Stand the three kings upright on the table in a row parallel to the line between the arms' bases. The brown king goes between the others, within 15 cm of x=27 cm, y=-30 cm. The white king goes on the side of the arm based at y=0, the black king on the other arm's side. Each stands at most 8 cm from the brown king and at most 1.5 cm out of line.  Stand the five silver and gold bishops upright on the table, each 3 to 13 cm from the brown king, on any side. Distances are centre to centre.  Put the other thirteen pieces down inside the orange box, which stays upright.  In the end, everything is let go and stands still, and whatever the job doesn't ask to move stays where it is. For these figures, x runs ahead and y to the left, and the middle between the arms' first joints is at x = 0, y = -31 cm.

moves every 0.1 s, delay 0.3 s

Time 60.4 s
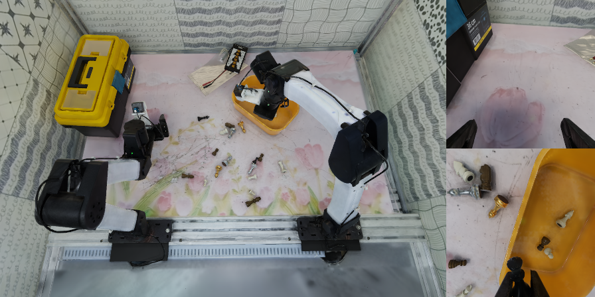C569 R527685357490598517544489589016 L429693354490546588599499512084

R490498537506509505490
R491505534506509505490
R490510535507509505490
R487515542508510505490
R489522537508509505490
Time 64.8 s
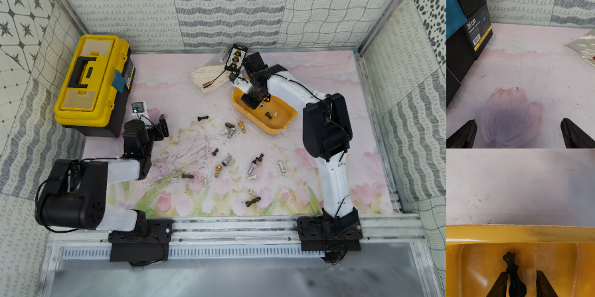C569 R521707381486594530562484577027 L429693354490546588599499512084

R498498501
R499498501
R499498501
R499498501
R499498501
R499498501
R499498501
R498498501
R499490501
R499482501
R499461499
R498443497
R498435479498499499500
R500433460495499497500
R501446446494499496500
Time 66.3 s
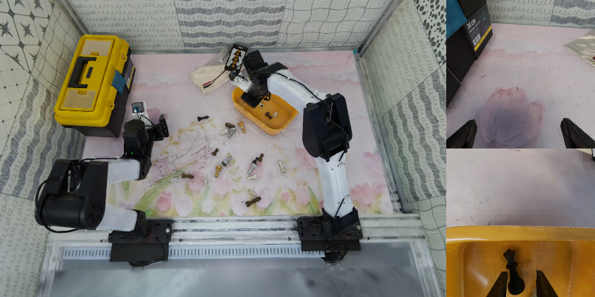C569 R521703382487594530562485577027 L429693354490546588599499512084

R497458442494498496500
R499473442494499496500
R502485457495500497500
R503490459495500497500
R502490459496500497500
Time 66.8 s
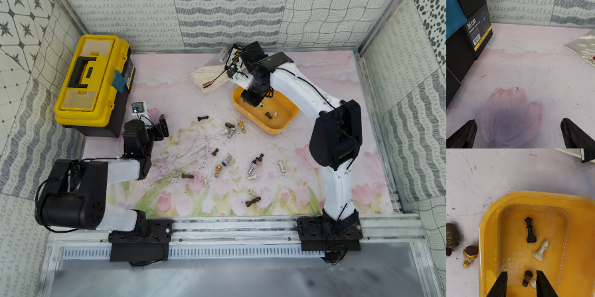C569 R520688367490597524560487579027 L429693354490546588599499512084

R501489452496500497500
R499486462
R499486463498500498500
R500489462498500498500
R501493453496500497500
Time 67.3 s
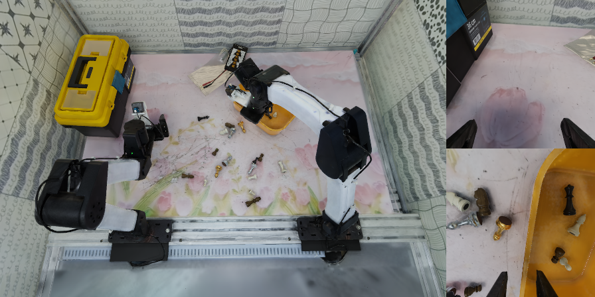C569 R520691351496599515559491580027 L429693354490546588599499512084

R501491462497500498500
R501490463498500498500
R502492461497501498500
R502494453496500497500
R500492463497500498500
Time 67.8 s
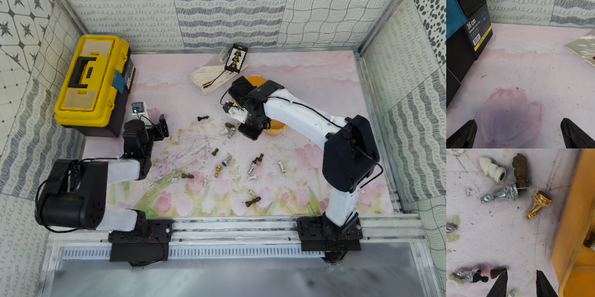C569 R520692338500600509558492581027 L429693354490546588599499512084

R501492463497500498500
R503493460497501498500
R503495451495500497500
R503493461496500498500
R502494462496501498500
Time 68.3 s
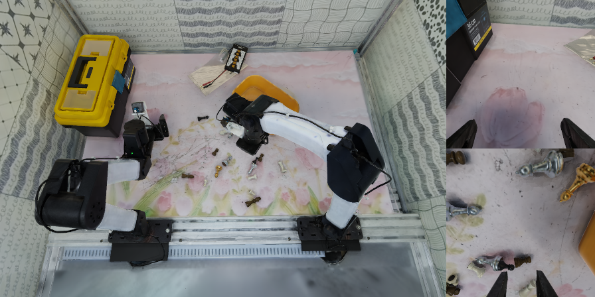C569 R519695324504600504557494582027 L429693354490546588599499512084

R503496459495501498500
R503498451494500498500
R503495460495500499500
R503495463495501499500
R503495466495502499500
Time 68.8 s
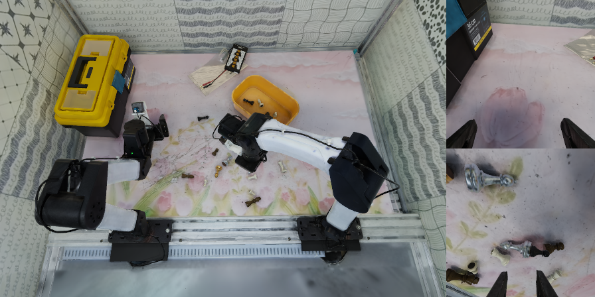C569 R519697309510600500556495583027 L429693354490546588599499512084

R504496463495501498500
R504495468495501499500
R505495474496501499500
R505495478496501499500
R505496480497501499500
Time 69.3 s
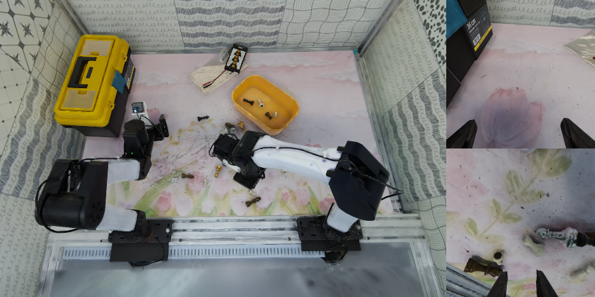C569 R518700297513599495555497583027 L429693354490546588599499512084

R504496481497500500500
R504496483
R503495487
R503496490
R502497492
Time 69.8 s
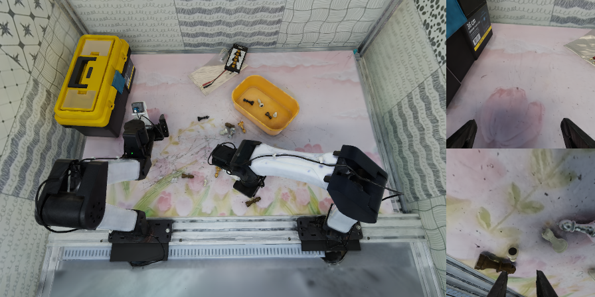C569 R519702292515599493556498583027 L429693354490546588599499512084

R503499492
R502497493
R502495493
R502494493
R503493493
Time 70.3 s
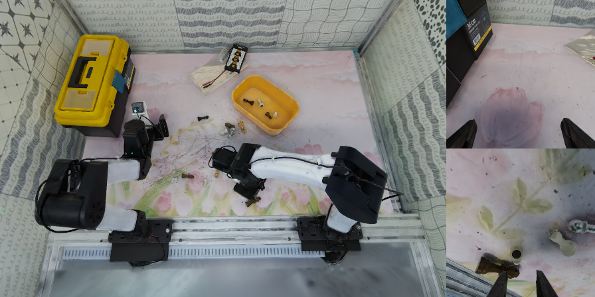C569 R519703291514599493556498583027 L429693354490546588599499512084

R503493493
R504493493
R504493493
R504493493
R503493493
R504493493
R504493493
R504493494
R504493494
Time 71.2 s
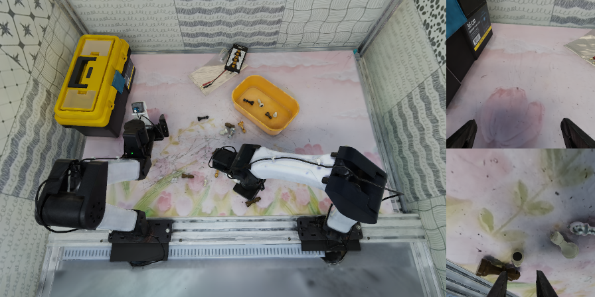C569 R519704291514599493557498582027 L429693354490546588599499512084

R503493494
R503493494
R503493494
R504493494
R504493495
R504494495
R504496496
R504496496
R504496496
R504496496
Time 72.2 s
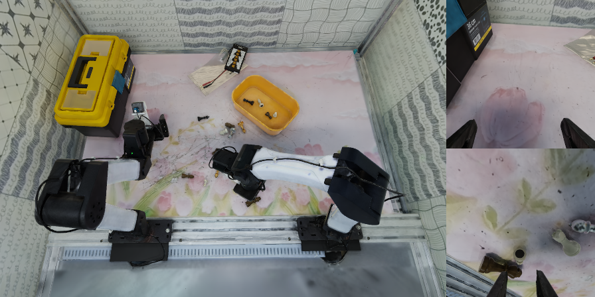C569 R519703290513599493556499583027 L429693354490546588599499512084

R504496496
R504496496
R503496496
R503497497
R502499498
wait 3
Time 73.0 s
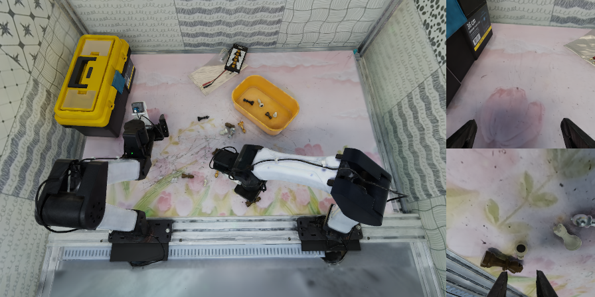C569 R519702289513599492556499583027 L429693354490546588599499512084

hold
R500506499499502499500
R500511499499504499500
R500515499499505500500
R498516500500505500500
R497516502500503500500
R495516503
R496517503
R498516502
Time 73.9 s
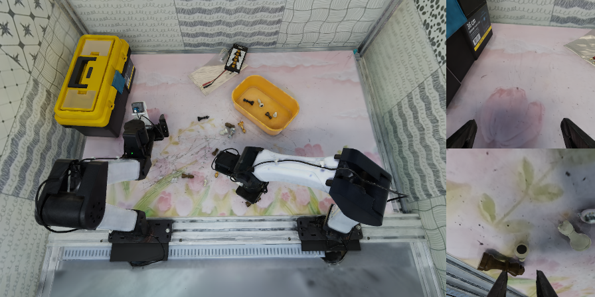C569 R520704288513599490559500581027 L429693354490546588599499512084

R498514502
R498513502
R498512502
R498511502
R499509502
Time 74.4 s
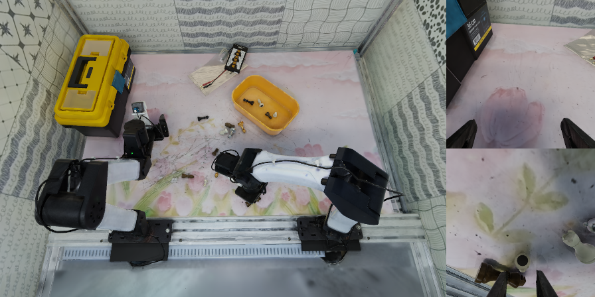C569 R520707288513599491559500581027 L429693354490546588599499512084

R499509502
R499508502
R499508502
R499508502
R499508502
R499508502
R499507502
R499504502
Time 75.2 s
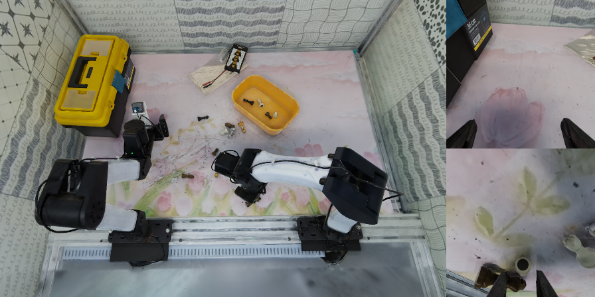C569 R520708288513599491559500581027 L429693354490546588599499512084

R498501502
hold
hold
hold
R499500501500501500473
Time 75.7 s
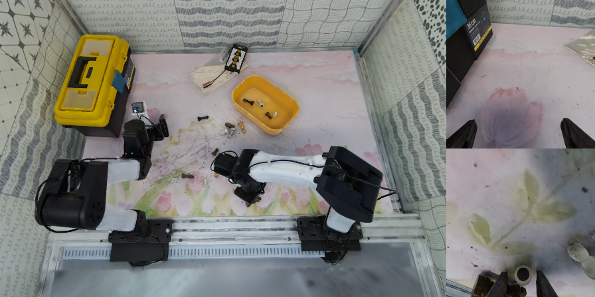C569 R520709288514599490559500581027 L429693354490546588599499512084

R499500501500501500473
R499500500500500500489
R499500500500500500489
R499500500500500500489
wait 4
R499492501
R499484501
R501465508501501501490
R504449515503503502490
R508448526504505504490
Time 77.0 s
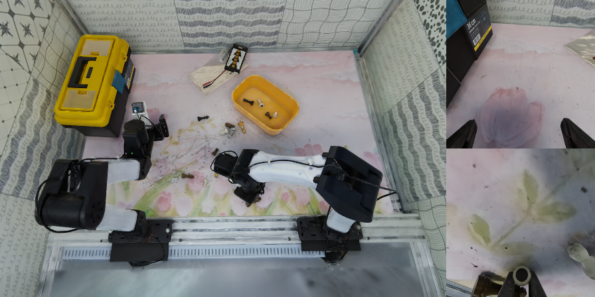C569 R519709289514599490560500580012 L429693354490546588599499512084

R512453533506506505490
R517464535506505503490
R515476525505502501490
R513479528506502502490
R512479534507502504490
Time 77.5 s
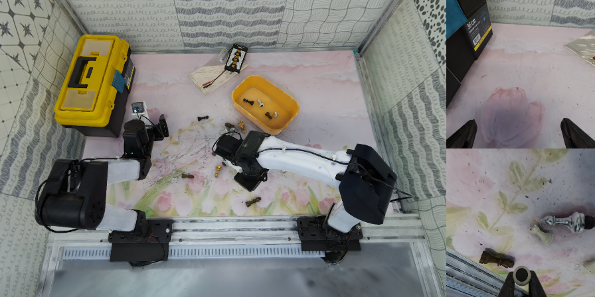C569 R520695298508599492567501574012 L429693354490546588599499512084

R512477544509504505490
R509479536509503504490
R508482536509502504490
R509485538509503505490
R509485545510504506490
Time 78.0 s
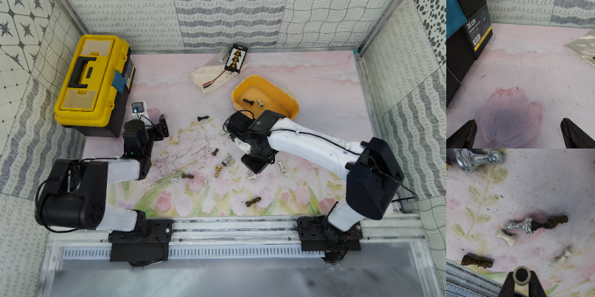C569 R524690311504600496574499568012 L429693354490546588599499512084

R507487539510503505490
R505489539510503504490
R505491541509503504490
R507491548510505505490
R507491541509504504490
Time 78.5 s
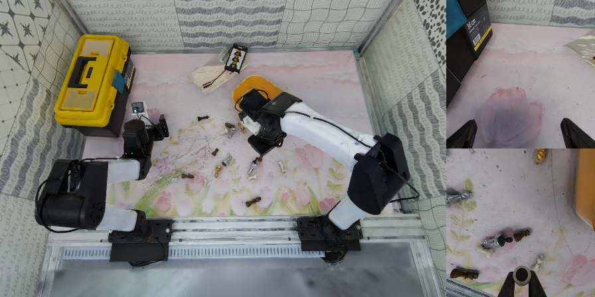C569 R528687324499600504579499562012 L429693354490546588599499512084

R506491540509503504490
R505490542509503504490
R506490549510505505490
R505491540509504505490
R505493540509504505490
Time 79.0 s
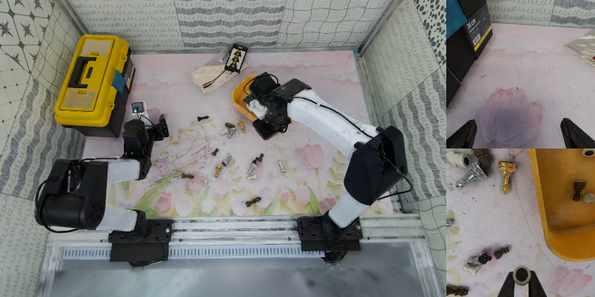C569 R531686338495599510583499555012 L429693354490546588599499512084

R505495542509504505490
R505496550510506506490
R504496541510505505490
R503502539510504505490
R502508539510504505490
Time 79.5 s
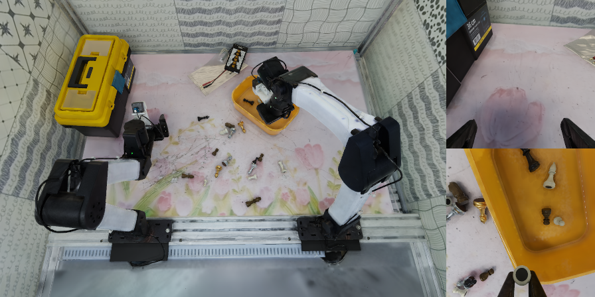C569 R534686353492598518588499547012 L429693354490546588599499512084

R503514546510505506490
R503509538509504505490
R501512532509503505490
R497513525509501504490
R496518522508501504490
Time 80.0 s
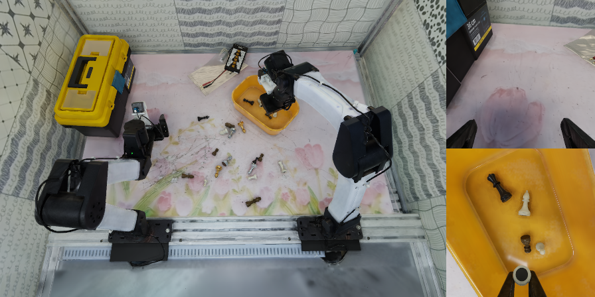C569 R538693365490597523592500540012 L429693354490546588599499512084

R500520515505501503490
R501518512504501502490
R500513510504500502490
R499511510505500502490
R499511508504500501490
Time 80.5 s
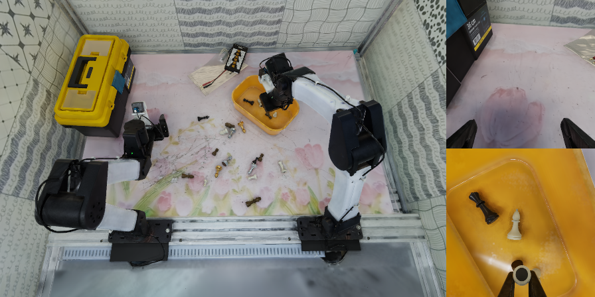C569 R537700369488595527592500539012 L429693354490546588599499512084

R500511507503500501490
R500508507503500501490
R500507506503500501490
R500507505503500501490
R500508505503500501490
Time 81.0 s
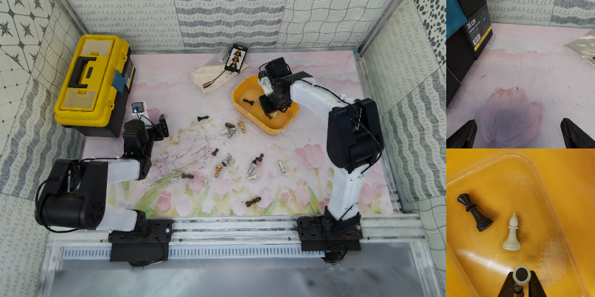C569 R537704371487595529592501538012 L429693354490546588599499512084

R501507505
R501505505
R500502505
R501501505
R501500504502500501514
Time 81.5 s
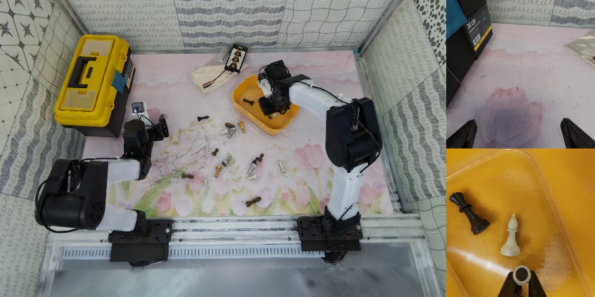C569 R537707371487595529592501538012 L429693354490546588599499512084

R501501504502500501512
R501501504502500501510
R501501504
R501501504
R501501504
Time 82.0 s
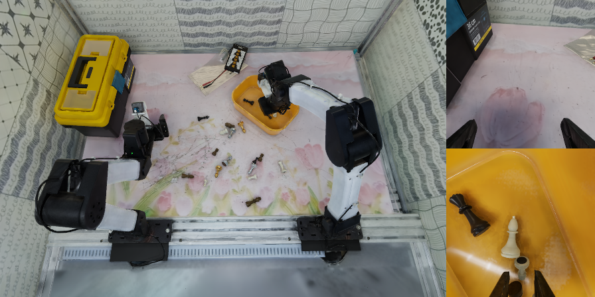C569 R537707371487595530592501539024 L429693354490546588599499512084

R501501503
R501500502
hold
hold
hold
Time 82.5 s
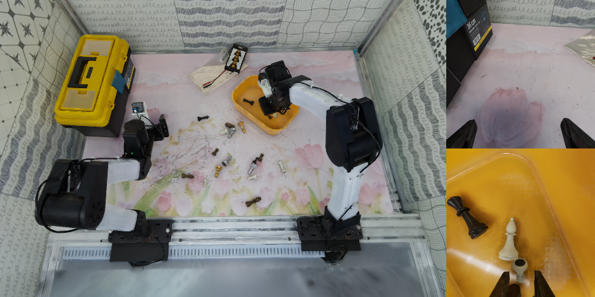C569 R537707372486594531592501538024 L429693354490546588599499512084

R500491500
R500482501
R498461498
R496439498500501500500
R484428485500505500505
R473425469499509500505
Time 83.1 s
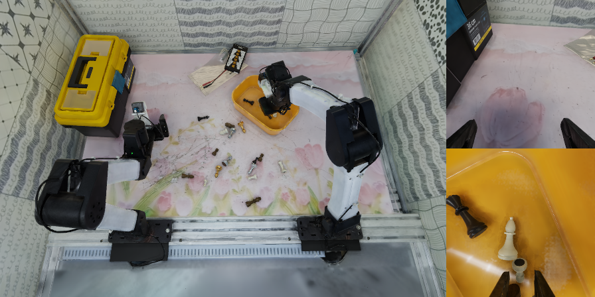C569 R537707371487595529592501538024 L429693354490546588599499512084

R467444455497510500500
R468464452495511499500
R475479455494513498500
R487485468496513497500
R487486469497513498500
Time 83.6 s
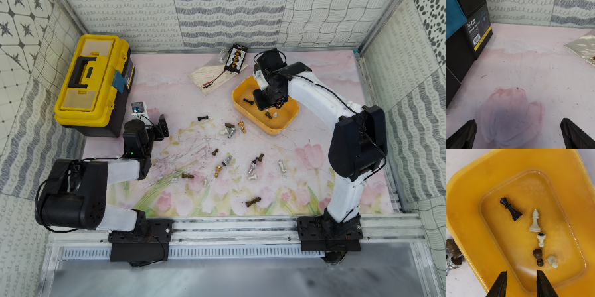C569 R526688362487595527594504533028 L429693354490546588599499512084

R484486468498513498500
R479487464498513499500
R483487469499510499500
R485488469499511499500
R485488468499512498500
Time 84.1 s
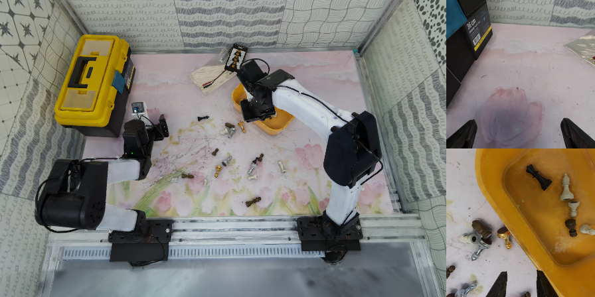C569 R517689349492598520598504521028 L429693354490546588599499512084

R481489464499513498500
R484488469499510498500
R484490470499511498500
R485491470498512498500
R480493467498513498500
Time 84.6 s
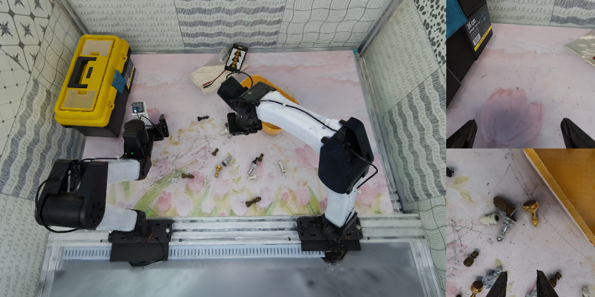C569 R507690336494599516599504511028 L429693354490546588599499512084

R482493472499511498500
R481495473498511498500
R481498472497512497500
R478500468496512497500
R481499471497510497500
